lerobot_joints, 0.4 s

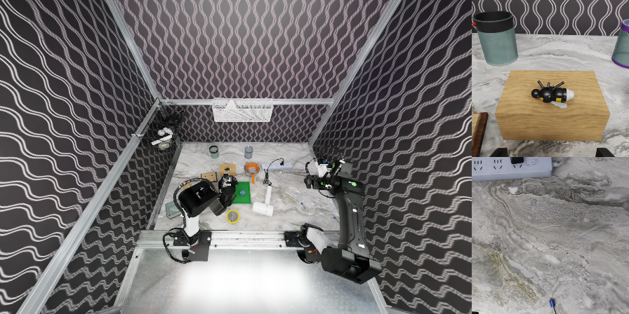R joints -18 57 64 -64 -11 -16, 241 -351 228, 57 0 -82, 0 -100 0, 93. L joints -46 107 23 66 -47 -14, 341 125 77, 98 4 -21, 4 -100 1, 58. Camera -126 58 887, 63 1 -78, 1 -100 -1
{"right_j1.pos": -18.4, "right_j2.pos": 56.9, "right_j3.pos": 63.9, "right_j4.pos": -63.7, "right_j5.pos": -11.0, "right_j6.pos": -15.5, "right_grip.pos": 100, "left_j1.pos": -45.5, "left_j2.pos": 107.1, "left_j3.pos": 23.5, "left_j4.pos": 65.8, "left_j5.pos": -46.6, "left_j6.pos": -13.8, "left_grip.pos": 63}

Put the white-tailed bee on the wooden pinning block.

{"right_j1.pos": -18.4, "right_j2.pos": 56.9, "right_j3.pos": 63.9, "right_j4.pos": -63.7, "right_j5.pos": -11.0, "right_j6.pos": -15.5, "right_grip.pos": 100, "left_j1.pos": -39.9, "left_j2.pos": 107.4, "left_j3.pos": 34.4, "left_j4.pos": 48.0, "left_j5.pos": -41.4, "left_j6.pos": -17.3, "left_grip.pos": 64}
